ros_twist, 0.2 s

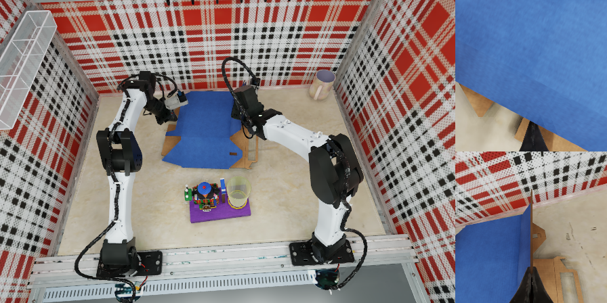R 501 -93 184, 83 2 -55, -13 -96 -23, 2. L 544 185 67, 16 -46 -87, -94 -34 0, 0. Camera -111 3 874, 51 -3 -86, -6 -100 0

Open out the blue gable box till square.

right_twist: {linear: {x: 0.007, y: 0.071, z: 0.016}, angular: {x: -0.63, y: 0.07, z: -0.01}}
right_gripper: {position: 0.001}
left_twist: {linear: {x: -0.002, y: 0.000, z: -0.003}, angular: {x: 0.00, y: 0.00, z: 0.00}}
left_gripper: {position: 0.000}
